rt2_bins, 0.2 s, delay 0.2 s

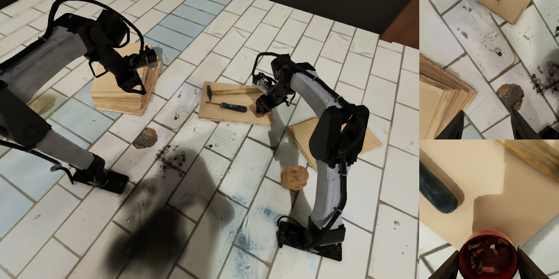R 456 -152 60, 15 20 -97, 79 -62 0, 63. L 307 300 203, 23 -27 -94, -75 -66 1, 51. Camera -95 -56 721, 45 11 -88, 27 -96 2

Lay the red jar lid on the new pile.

0 127 128 120 128 130 129 99 128 128 128 128 128 128 110
